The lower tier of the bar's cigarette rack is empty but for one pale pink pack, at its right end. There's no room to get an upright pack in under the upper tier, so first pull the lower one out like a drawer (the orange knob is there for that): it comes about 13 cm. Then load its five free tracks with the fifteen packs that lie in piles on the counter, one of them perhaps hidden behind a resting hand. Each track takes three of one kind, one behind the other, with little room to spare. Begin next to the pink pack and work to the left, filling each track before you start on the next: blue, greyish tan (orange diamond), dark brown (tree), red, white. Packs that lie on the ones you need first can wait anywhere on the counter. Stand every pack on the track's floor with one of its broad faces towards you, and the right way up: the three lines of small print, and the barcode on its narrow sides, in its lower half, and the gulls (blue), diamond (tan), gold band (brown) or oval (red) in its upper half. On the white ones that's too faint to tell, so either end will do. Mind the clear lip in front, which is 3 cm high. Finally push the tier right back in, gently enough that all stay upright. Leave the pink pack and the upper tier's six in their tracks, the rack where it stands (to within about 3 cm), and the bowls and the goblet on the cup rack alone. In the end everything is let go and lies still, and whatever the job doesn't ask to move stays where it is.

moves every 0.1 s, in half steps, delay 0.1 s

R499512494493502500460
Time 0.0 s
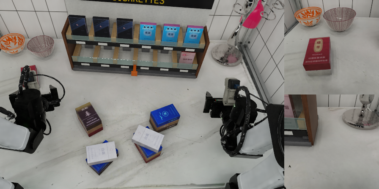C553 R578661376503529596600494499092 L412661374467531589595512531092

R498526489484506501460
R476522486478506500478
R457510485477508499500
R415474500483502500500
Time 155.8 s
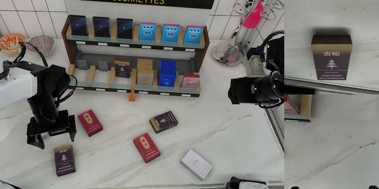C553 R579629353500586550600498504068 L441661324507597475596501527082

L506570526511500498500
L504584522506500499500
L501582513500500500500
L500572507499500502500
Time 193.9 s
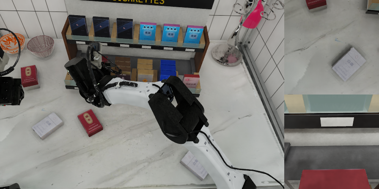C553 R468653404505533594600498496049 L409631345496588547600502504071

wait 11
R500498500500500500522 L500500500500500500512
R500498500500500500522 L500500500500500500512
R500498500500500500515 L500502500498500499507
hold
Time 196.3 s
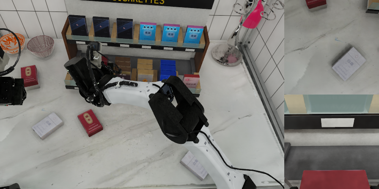C553 R468653404505534594600497496070 L409632345496588547600502503083

R529400476489502505500 L499508497494480498500
R544360465486498510500 L519522496483466496500
R554336460484496513500 L538536497475454495500
R582356452479488512500 L577552505462450491500
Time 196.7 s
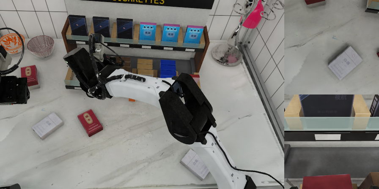C553 R472641400504539592600498496070 L413633345496590542600500509083

R603388449477484509500 L598564507452446489500
R635452438470480498500 L611568511447444485500
R651500429462476491500 L615570509444442486500
R657534416457476485500 L615570513448444484500
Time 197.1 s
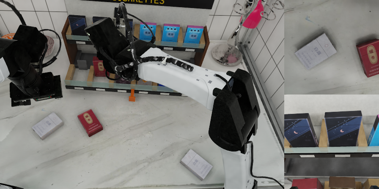C553 R490620393497546588600505501070 L433642349498598518597498525083

R656540408454476485500 L618568519450446480500
R649532401454478485500 L600572513458454483500
R645526396455480488500 L582574508464462485500
R638524396456482489500 L548564494473474493500
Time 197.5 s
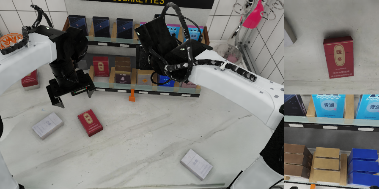C553 R518621382494563577600501507070 L453653355505600496589497545083

R636530395456482489500 L526552491480484498500
R634538398458482490500 L510530492487490501500
R633544402461482490500 L503516492492494502500
R634550408462482491500 L498508492496496502500
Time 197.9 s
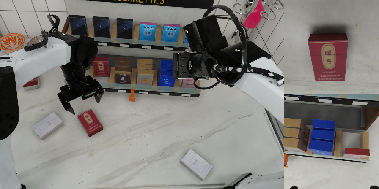C553 R542620370494575566600500508070 L458660356509599487585499552083

R632552411467482492500 L497506491496496502500
R624552423472488495500 L495506489495498504500
R614548433476492496500 L495506487495498504500
R583540450481496499500 L495506487495498504500
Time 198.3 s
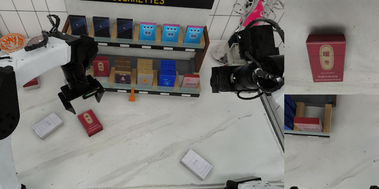C553 R565623360499582557600498505070 L458660356509599488585499553083

R558534465486498500500 L495506487495498504500
R521528476491492503500 L495506489495500504500
R500522483493490503500 L495506489495500504500
R489518488495490504500 L495506489
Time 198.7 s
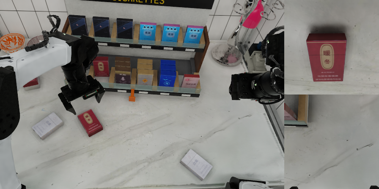C553 R580626355502586552600497500070 L458660356509599487584499554083

R488516489496492502500 L496506492
R491516489496494502500 L495504497
R491516489496494502500
R494512491496496502500
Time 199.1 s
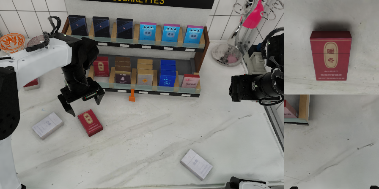C553 R579627354501586551600497502070 L458661354508599486584501554083

R495508497
R498504499
hold
hold
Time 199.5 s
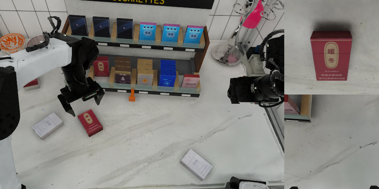C553 R579628353500587550600498504070 L458661354508599485584501554083

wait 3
L504502508504500498500
L507506515508500496500
L510526521509500494500
L512544525512498494500
L507568515508498496500
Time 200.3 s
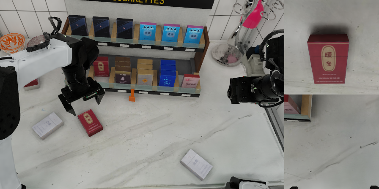C553 R578628353500587550600498504070 L458662355508599488584500554083

L504584508504498498500
L502578501501498498500
L502568501501498498500
L503544502501498498500
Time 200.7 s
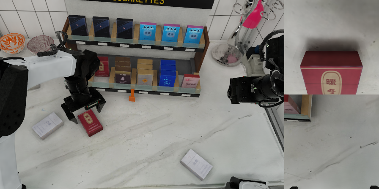C553 R578628353500587550600498504070 L458674354507599485584502554083

L502528504
L504514505
L503508502
L503506502
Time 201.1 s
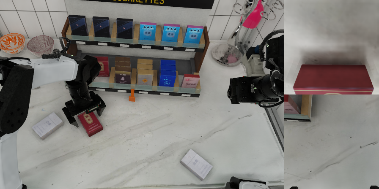C553 R578628353500587550600498504070 L458678354507599485584502554083

L503506502
L502504501
hold
hold
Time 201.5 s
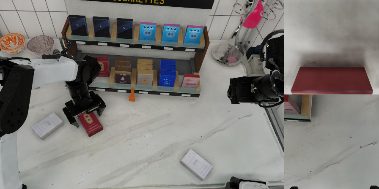C553 R578628353500587550600498504070 L458679354507599486584501554083

hold
hold
hold
L501498498498500499460
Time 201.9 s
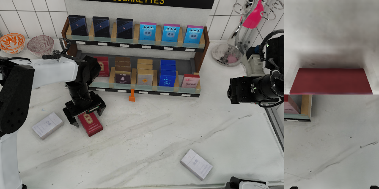C553 R578628353499587550600498504070 L458679354508599486584501554083

L501500498498500499460
L501498498498500499476
L501498498498500499490
L500500500500500500491
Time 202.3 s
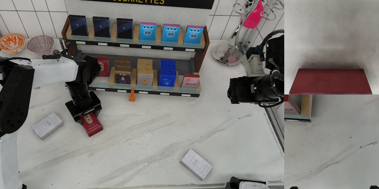C553 R578628353499587550600498504070 L458679354508599486584501554050

L500500500500500500491
L500500500500500500491
L496496495497500501490
L494492491495500504490
L489478498502502508490
L484462509510502514490
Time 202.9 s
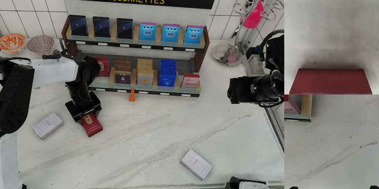C553 R578628353499587550600498504070 L458679354507599486584502554050

L488436535528508522490
L488410560550512530490
L500386578572518533490
L507374585585522535490
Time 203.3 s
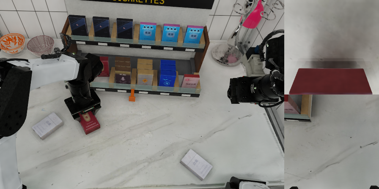C553 R578628353499587550600498504070 L456674356497600494586505551049

L513370594594524533490
L515372595595526531490
L517368595599526529490
L524358599601528526490
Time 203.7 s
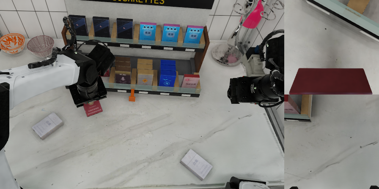C553 R578628353499587550600498504070 L459661364488595529591499541049

L530342601610528517490
L536326600616528512490
L529318588620526505490
L528308580624524500490
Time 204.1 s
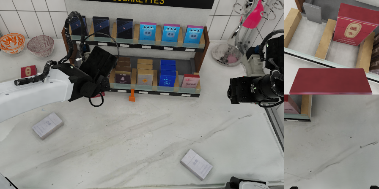C553 R578628353499587550600498504070 L463648376489569572598495520049

L517312563623520495490
L509314550624516489490
L504352539613514488490
L496388534603512488490
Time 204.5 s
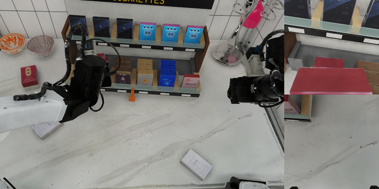C553 R578628353499587550600498504070 L466637384500532595600491503049

L498452542578510496490
L501506544555510501490
L502522543534506504490
L502512536520504502490
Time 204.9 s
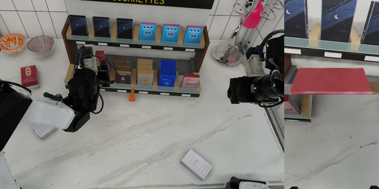C553 R578628353499587550600498504070 L464644393503511599600494498049

L503486524517502500490
L504476522513502499490
L506464516515502496490
L505460513515502496490
